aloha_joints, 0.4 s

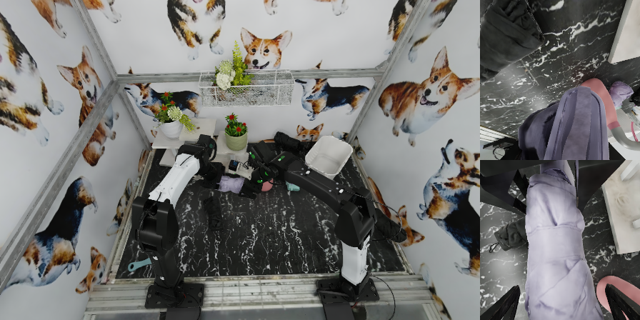R joints 40 112 103 -49 -16 -28, 347 49 185, 20 53 -82, 95 -30 4, 90. L joints -16 105 95 -66 19 -90, 369 142 173, 14 -37 -92, 93 -28 25, 50. Camera -127 66 901, 65 0 -76, -3 -100 -2
[-0.277, 1.837, 1.664, -1.145, 0.330, -1.564, 0.55, 0.696, 1.955, 1.789, -0.859, -0.276, -0.496, 0.99]

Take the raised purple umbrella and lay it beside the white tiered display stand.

[-0.277, 1.837, 1.664, -1.140, 0.346, -1.563, 0.08, 0.697, 1.949, 1.797, -0.891, -0.266, -0.493, 1.00]
